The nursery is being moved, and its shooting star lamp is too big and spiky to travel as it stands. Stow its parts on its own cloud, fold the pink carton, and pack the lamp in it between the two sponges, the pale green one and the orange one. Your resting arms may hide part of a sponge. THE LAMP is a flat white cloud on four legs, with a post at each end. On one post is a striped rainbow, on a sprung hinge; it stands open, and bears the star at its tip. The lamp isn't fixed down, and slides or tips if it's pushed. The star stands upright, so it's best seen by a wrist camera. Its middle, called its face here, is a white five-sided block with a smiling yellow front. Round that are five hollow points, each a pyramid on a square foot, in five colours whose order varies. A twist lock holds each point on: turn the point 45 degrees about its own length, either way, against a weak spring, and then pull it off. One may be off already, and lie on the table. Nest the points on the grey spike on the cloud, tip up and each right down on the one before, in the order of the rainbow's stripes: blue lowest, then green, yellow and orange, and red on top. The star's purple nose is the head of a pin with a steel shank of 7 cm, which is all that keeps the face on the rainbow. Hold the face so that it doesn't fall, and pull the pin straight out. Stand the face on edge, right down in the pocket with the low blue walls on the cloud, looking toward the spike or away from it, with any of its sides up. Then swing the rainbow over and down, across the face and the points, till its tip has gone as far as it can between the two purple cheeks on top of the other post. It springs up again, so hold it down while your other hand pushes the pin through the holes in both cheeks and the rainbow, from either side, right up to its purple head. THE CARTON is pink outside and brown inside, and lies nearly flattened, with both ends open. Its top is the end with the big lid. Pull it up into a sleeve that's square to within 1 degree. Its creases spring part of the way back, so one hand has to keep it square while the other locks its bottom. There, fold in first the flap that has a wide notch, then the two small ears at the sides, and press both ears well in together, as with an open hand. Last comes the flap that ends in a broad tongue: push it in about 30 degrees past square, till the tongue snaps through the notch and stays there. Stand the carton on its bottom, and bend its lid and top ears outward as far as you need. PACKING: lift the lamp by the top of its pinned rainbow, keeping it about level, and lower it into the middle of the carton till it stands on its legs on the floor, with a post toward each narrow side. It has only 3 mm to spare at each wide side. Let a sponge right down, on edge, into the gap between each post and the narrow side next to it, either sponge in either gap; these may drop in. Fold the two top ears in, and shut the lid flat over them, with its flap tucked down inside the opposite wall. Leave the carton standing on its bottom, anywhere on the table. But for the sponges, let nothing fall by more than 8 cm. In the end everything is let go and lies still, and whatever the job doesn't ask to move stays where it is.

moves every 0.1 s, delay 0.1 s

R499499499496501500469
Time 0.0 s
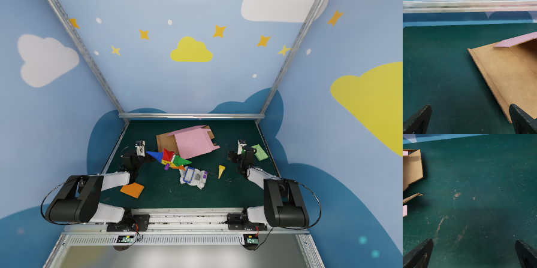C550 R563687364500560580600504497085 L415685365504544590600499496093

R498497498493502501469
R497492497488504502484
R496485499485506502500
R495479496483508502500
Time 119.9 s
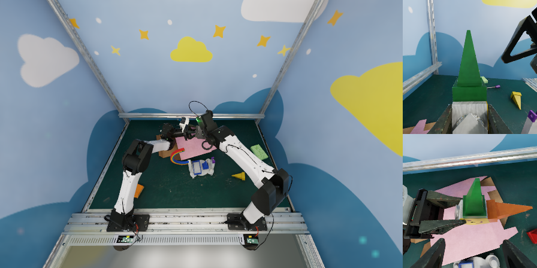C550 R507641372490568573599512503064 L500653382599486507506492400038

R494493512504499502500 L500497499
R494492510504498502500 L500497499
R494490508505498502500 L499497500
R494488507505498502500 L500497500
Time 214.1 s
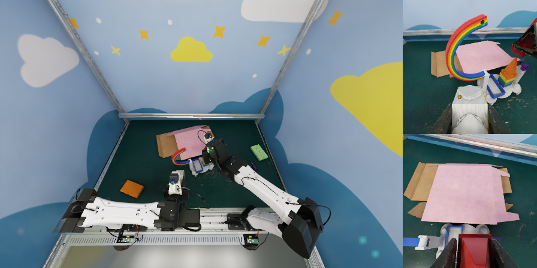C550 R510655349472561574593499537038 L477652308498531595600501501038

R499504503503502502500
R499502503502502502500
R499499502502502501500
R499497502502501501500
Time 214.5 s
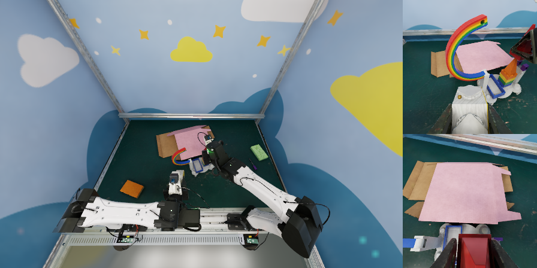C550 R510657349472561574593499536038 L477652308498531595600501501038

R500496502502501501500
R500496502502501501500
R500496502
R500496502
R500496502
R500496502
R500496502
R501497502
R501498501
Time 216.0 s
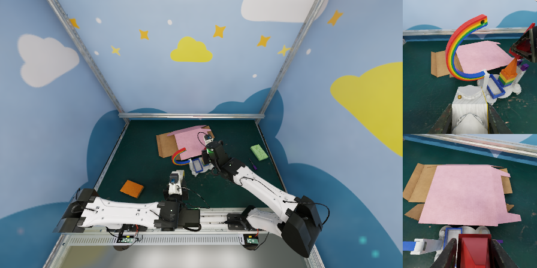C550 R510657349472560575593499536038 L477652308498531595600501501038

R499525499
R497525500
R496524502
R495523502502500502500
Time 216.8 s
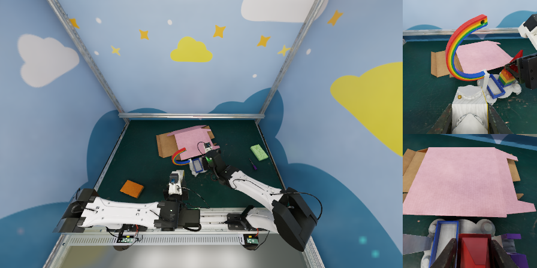C550 R510673349473560576594499535038 L477652308498531595600501501038

R497508501
R498505500
R499503499
R499503499
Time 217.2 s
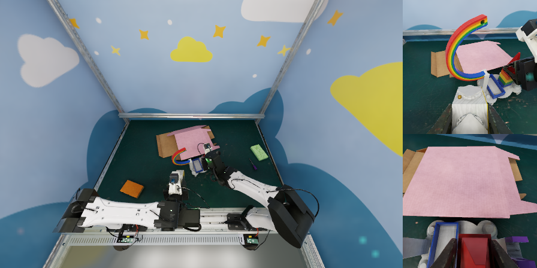C550 R510675349472558576594499535038 L477652308498531595600501501038

R499503499499500500514
R499504499499500500508
R499503499
R499504498
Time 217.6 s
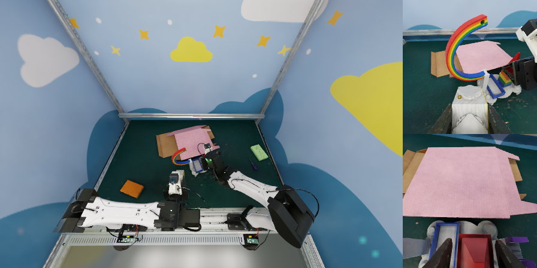C550 R510675349472558576594499535046 L477652308498531595600501501038

R499504498
R499504499
R500503499
R500503499
R500503499
R502498493501499501500
R503493486502498502500
R507483477506497505500
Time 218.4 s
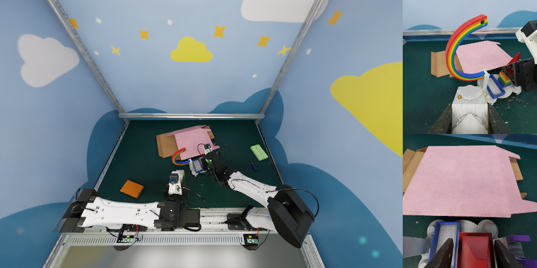C550 R510676346471558576593499536046 L477652308498531595600501501038

R508471472509496508500
R518473472509497509494
R526480476508498507494
R534495483503499503491 L505502503500498500490
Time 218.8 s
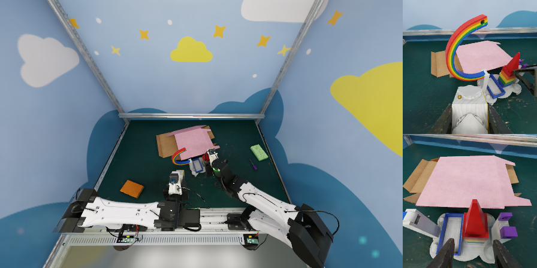C550 R515668338465547581592504538040 L477652308498531595600501501038

R539507488499499499494 L511504505500497500490
R540515491496498496500 L516507508500496500490
R526516490495496496500 L514506506500497500490
R523516488495495496500 L519509509500496499490
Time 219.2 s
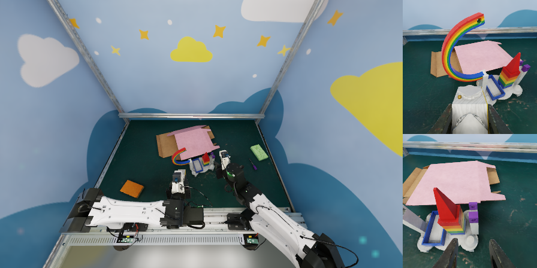C550 R531668337469545584595505532035 L480654310494531595600503505038

R526516488495494496500 L526511513500494498490
R530516488496495496500 L531513515500494498490
R531516488496495496500 L532517519500493498490
R526517486495492497500 L532518521501493497490
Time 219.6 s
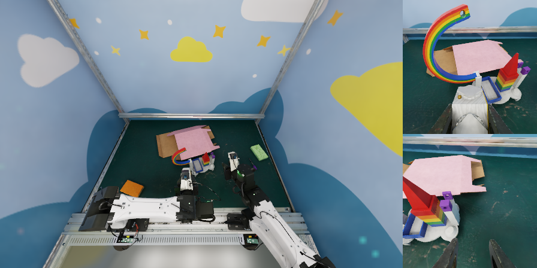C550 R542671336473546585596503528035 L488658315489531594599504511038

R520515487495492497500 L528514519501494496490
R518514487495491498500 L527517521501494496490
R517515486495490498500 L526518524501494497490
R515514487496491499500 L523516523501494497490
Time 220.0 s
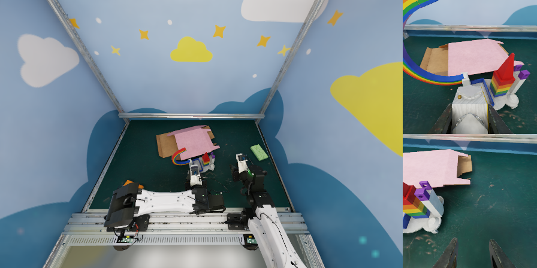C550 R556673335478549584597501525035 L497663323482531593598501519038

R517514487496491499500 L518515521501494497490
R518515487496490500500 L513513519501495498490
R513513489496491500500 L510509513501497498490
R514511489497491501500 L506510513501497499490
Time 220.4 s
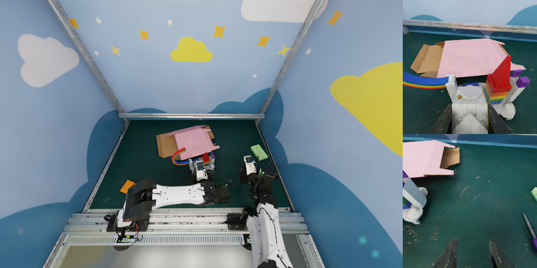C550 R566678333481553583598501522035 L500667329477531592597499524038

R515507490499489500500 L505511514501496499490
R519504491500492501500 L506510514501497499490
R521501493501491500500 L504511515500496500490
R522497496503490499500 L501510515500496500490
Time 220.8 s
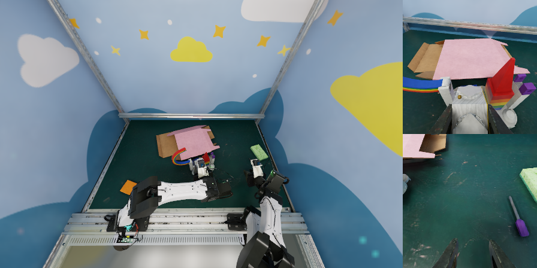C550 R575684330481558579597502522035 L500669333474531592596499528038

R523496497503491499500 L501509514500497501490
R525498496503492500500 L501508509
R525499495503492500500 L503506505
R527498495504493500500 L505505502
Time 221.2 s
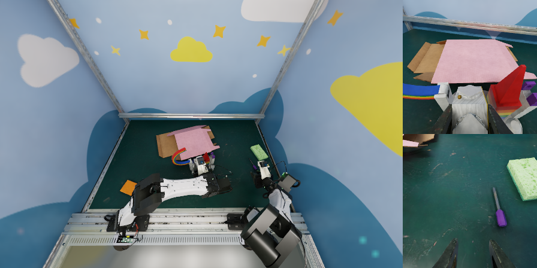C550 R588687328482560578598500522035 L500670336471531591595498531038

R516496497504493501500 L504505501
R510498500504493502500 L504505501
R508499503504494503500 L504505501
R510500504503495504500 L504505501
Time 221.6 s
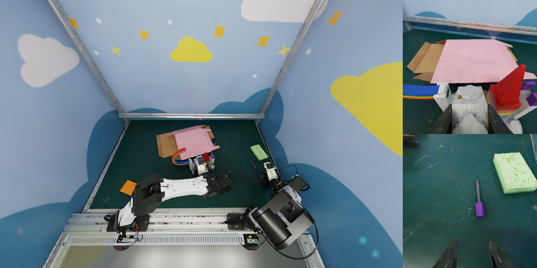C550 R596689327483561577597497524035 L500670336471531591595498531038

R508498504503496503500 L504505501
R502496508504496503500 L504505501
R496496509505496503500 L504505501
R493498510504497504500 L504504501
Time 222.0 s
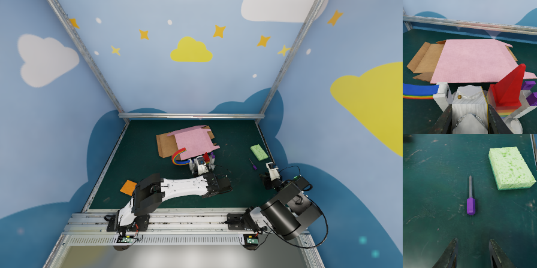C550 R600691329483561577597496525035 L500671336471531591595499531038

R492498510504497505500 L503503501
R490500509503498506500 L503502501
R489503508502499507500 L503502501
R488504507501499507500 L503502501
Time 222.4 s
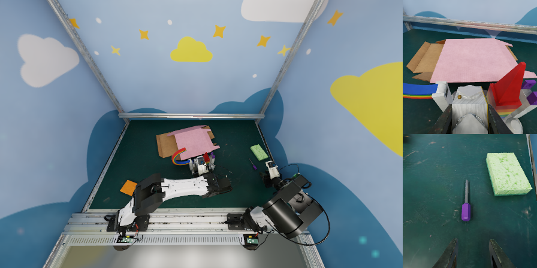C550 R600691332484559579596493526035 L500671336471531591595499530038

R488504504500499508500 L503502501
R490503501500499508500 L503502501
R490503498499499507500 L503502501
R490502497499499507500 L502502501
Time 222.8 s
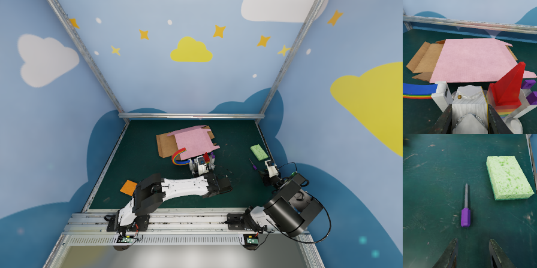C550 R600692334483558579596493526035 L500671336471531591595499530038

R489502497499499507500 L502502500
R489502497499499507500 L502502500
R489502497499499507500 L502502500
R489502497499498507500 L502501500
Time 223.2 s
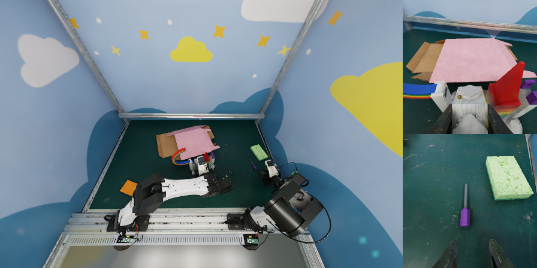C550 R600691334483558580597493525035 L500671336471531591595499530038

R489502497499498507500 L502501500
R489502497499498507500
R489502497499498507500
R489502497499498507500
R489502497499498507500
R489502497499498507500
R491500498500498506500
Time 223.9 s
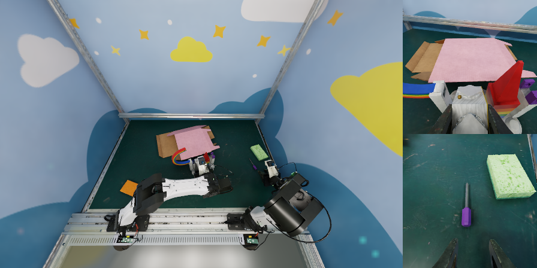C550 R599692333482559579597496525035 L501672336471531591595499530038

R493499499501499504500
R495498500501499503500
R496498500
R496498500
R496498500
R496497500
R496498500
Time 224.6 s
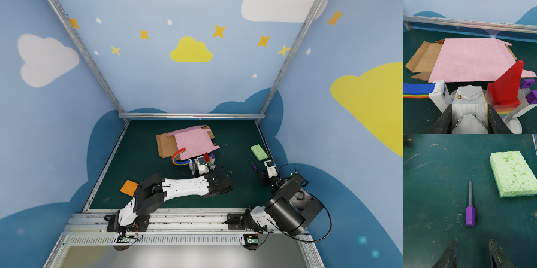C550 R598693333480559578597498526035 L501672336471531591595499530038

R496498500
R497498501
R497498500
R497498500
R495501506 L497502507500498500490
R494505512 L495503514500497500490
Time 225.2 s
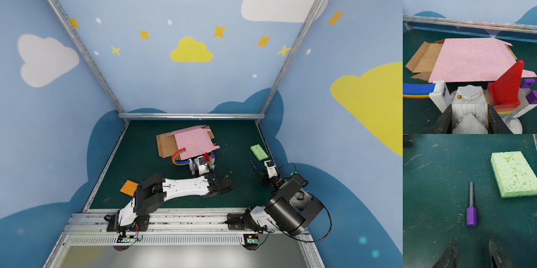C550 R598693333480559578597499526035 L501672337471531591595499530038

R493509517 L493505519500496501490
R495511518 L491506521499495501490
R499510518 L494507516500497500490
R502509519501502497500 L497508509
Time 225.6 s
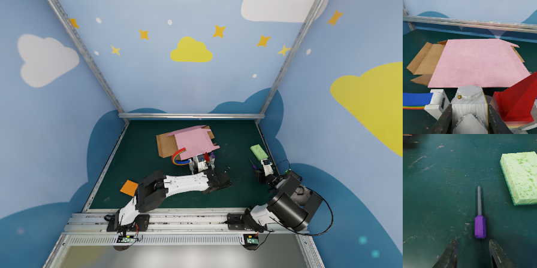C550 R594696338475558578596502529035 L498673342466531589594501535038

R503509520501503497500 L499506504
R503509519501503497500 L498505501
R504506514501504497500 L498503501
R507503509501504497500 L498505501
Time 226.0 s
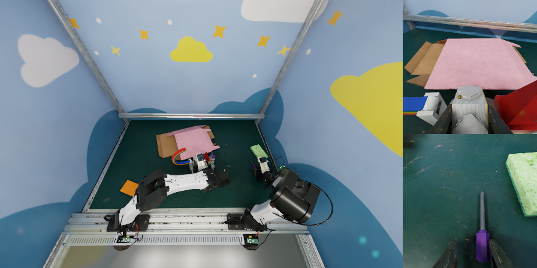C550 R592700343475558577595502530035 L498674343467531589594500535038

R508500505501503497500 L498507501
R507500503501503497500 L497510501
R506500502501502497500 L497512501
R506500502500502497500 L497514501
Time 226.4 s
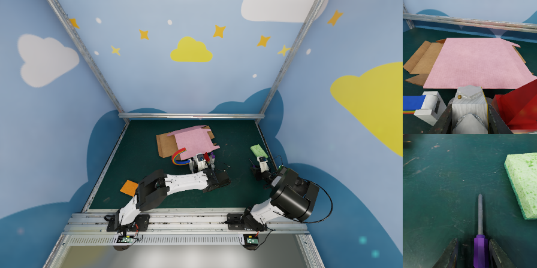C550 R592699344476558578596501529035 L498676343467531589594500535038

R505500501500502498500 L498514501
R505500501500502498500 L498512501
R505500501 L498513501
R505500501500502498500 L498514501
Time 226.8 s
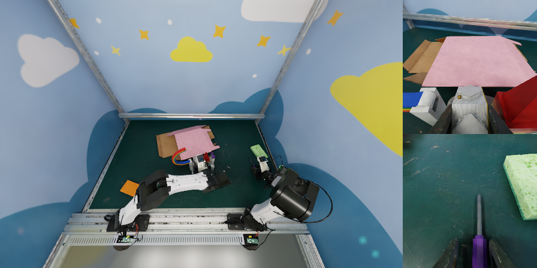C550 R593699344476558578596501529035 L498678343467530589594500535038

R505500501 L498512501
R505500501500502498500 L498510501
R504500501 L498507501
R503500501 L498506501
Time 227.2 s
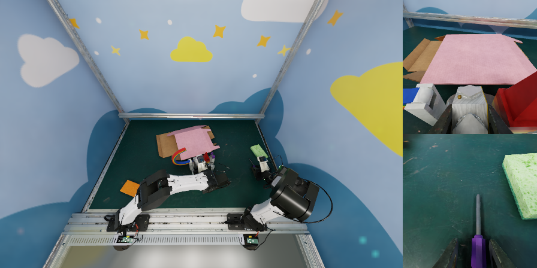C550 R593700344477558578596500528035 L498679343467530589594500535038

R502500501 L498506501
L498507501
L498506501
L498506501
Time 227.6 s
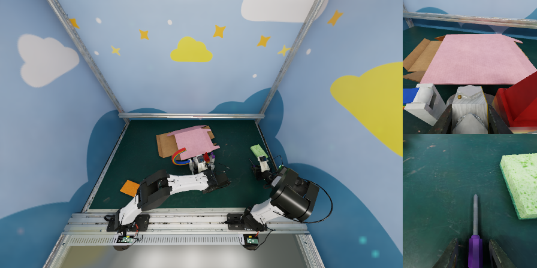C550 R594699344478558579596499527035 L498679343467530589594501534038

L498506501
L498506501
L498506501
L498506501
L498504500
L499502500
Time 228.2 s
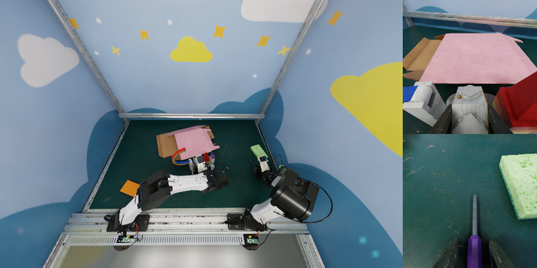C550 R594699344479558579596499527035 L498680343467530590594500535038

L499502500
L499502500
L499503500
L499502500
L499502500
L499502500
L499502500
L499502500
L498502500
L499502500
L499502500
L499502500
L499503500
L499502500
R500500500500500500492 L499502500499499501514
R500500500500500500492 L499502500499499501509
R500500500500500500484 L499502500499499501508
R500500500500500500484
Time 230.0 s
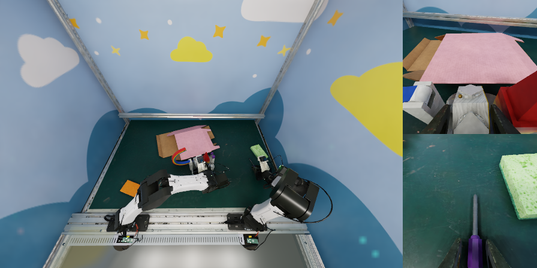C550 R594699344479558579596499527021 L498681343466530589594502535047

R500500500500500500486
R500500500500500500490
R500500500500500500490
R500500500500500500494
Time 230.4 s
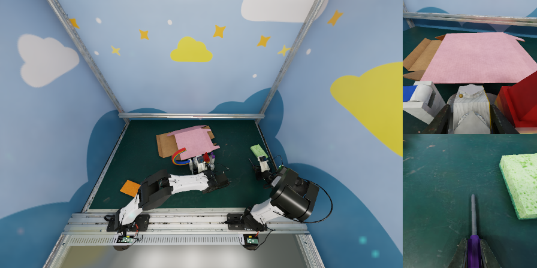C550 R594699344479558579596499527014 L498681343466530589594501535047

R500500500500500500494
R500500500500500500494 L499502500
hold
L504500490499503499500
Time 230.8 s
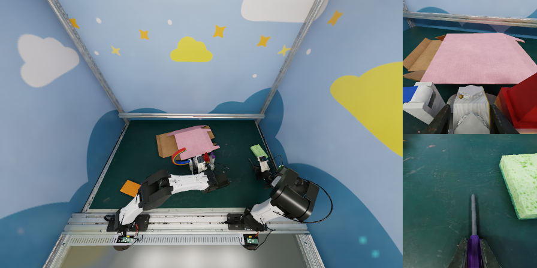C550 R594699344479558579596499527014 L498680343466530589594501535047

L508499480499505498500
L511496473500508497500
L513491468500509496500
L512484470500509494500
L511476475501508492500
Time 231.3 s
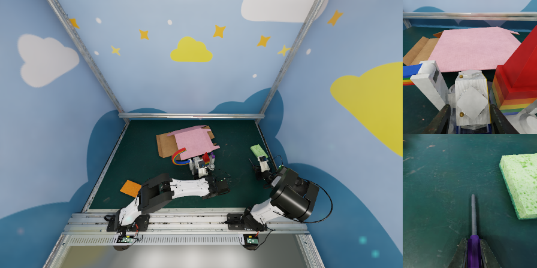C550 R594699344479558579596499527014 L501682335472530591596504528047

L505477482501507489492
L501481486501507487492
L497486489501508484484
L497488490501509481484
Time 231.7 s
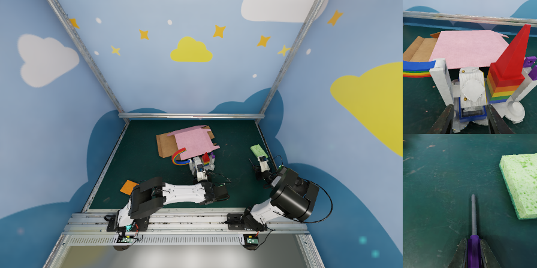C550 R594699344479558579596499527014 L498678330481530594597494522030

L495490489501509478484
L494491488501510477484
L488496486501510477487
L482500484501510477490
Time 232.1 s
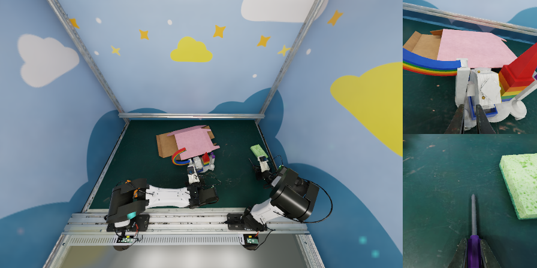C550 R594699344479558579596499527014 L491678328489529595597482517008

L480504485500510477493
L480505486500510478500
L490502490500508481500
L490501492500508481500
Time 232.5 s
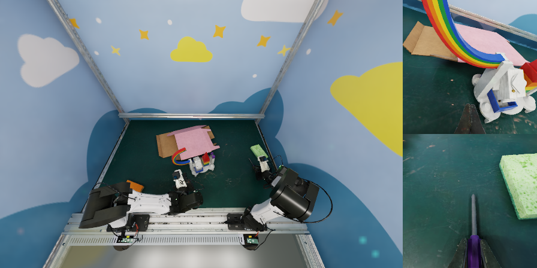C550 R594699344479558579596499527014 L478682324497529596595470512000

L487502494500509481500
L481501498500509481500
L484497503501510481500
L493487517502510478500
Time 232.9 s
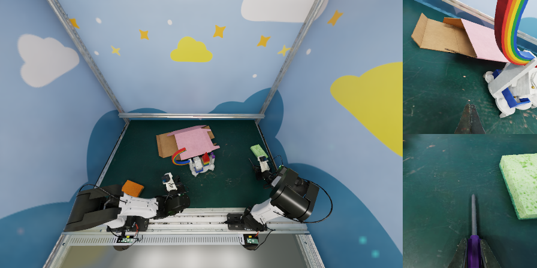C550 R594699344479558579596499527014 L468686322504529596591460508000

L498481524502511477500
L508478519503511480500
L514475517504513482500
L515477516504514484500
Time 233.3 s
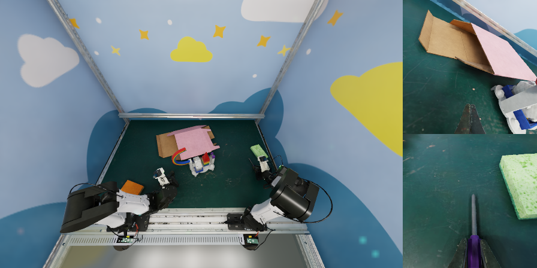C550 R594699344479558579596499527014 L462685330509529595585449508000

L509479517504513486500
L509480515504512487500
L514480507505512489500
L517477502505511491500
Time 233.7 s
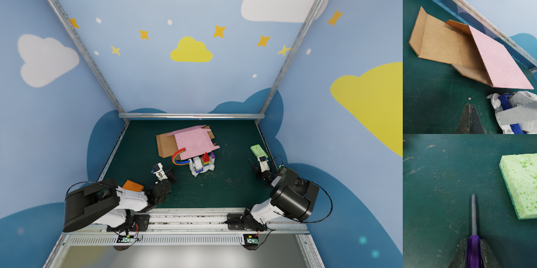C550 R594699344479558579596499527014 L460684336513528595582443506000

L517476499505510493500
L515475500504509495500
L514475501504508496500
L514476501504507497500
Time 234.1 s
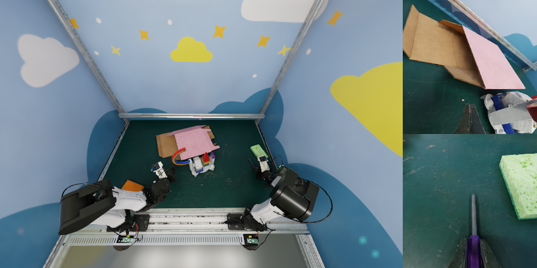C550 R594699344479558579596499527014 L461681336517527595581441502000

L515477501504507497500
L514480501503507497500
L513482500503507496500
L512483500504506496500
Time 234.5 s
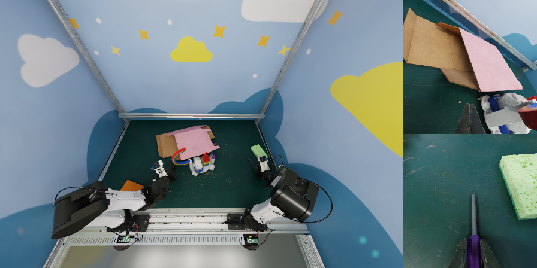C550 R594699344479558579596499527014 L462679336517528594582443502000

L511484499504506495500
L512483500504506495500
L512483500504506495500
L512483500504506494500
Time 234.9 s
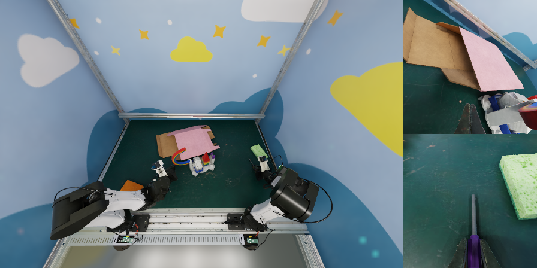C550 R594699344479558579596499527014 L462679336517529594582444502000

L512482500505506494500
L512481500505506494500
L512481500505506494500
L512481500505506494500
L512481500505506494500
L512481500505506493500
L512481500505506493500
L512481500505506493500
L512481500505506493500
L512481500505506493500
L511482500505505494500
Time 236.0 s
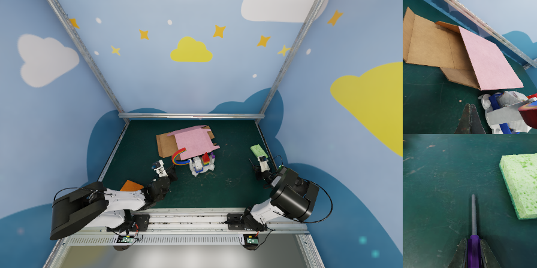C550 R594699344479558579596499527014 L463678336519528594582443500000

L508486500504503495500
L505491500503502496500
L504493500502501497500
L503494500502501497500
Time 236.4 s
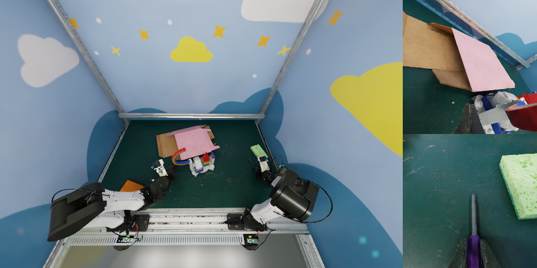C550 R594699344479558579596499527014 L464676336522525594580441497000

L503495500
L503495500
L503496500
L502496500
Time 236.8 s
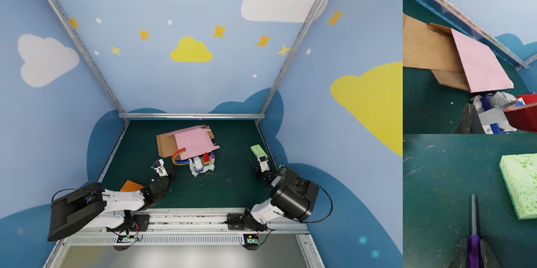C550 R594699344479558579596499527014 L465676336522525594580440497000

L502496500
L502496500
L502496500
R500492500 L506488502501502501500
R500484500 L509479505501503503500
R495471496500500502490 L511470505501504506500
R492458494500499503490 L509468504500504510500
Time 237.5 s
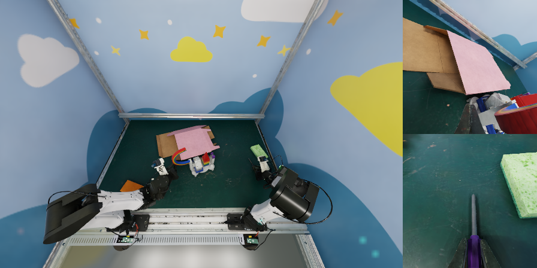C550 R593698343478559578596501527014 L467669338524523594580440494000

R483457490500499506490 L507476501498504514500
R473463485500498509490 L507482501497504515500
R465473480498498513490 L508483501498504514500
R456481480498497515490 L511483501498504513500
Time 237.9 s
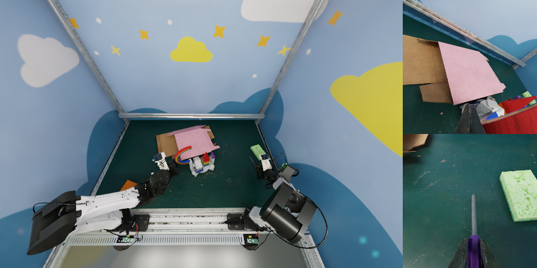C550 R587685339476557579596503527014 L469661339523527593587452492000

R451486480497497515490 L513482502499504511500
R449487481498497515490 L515479502500504510500
R462488486499498512490 L512484502500503507500
R464488488499499511490 L514486502500503507500
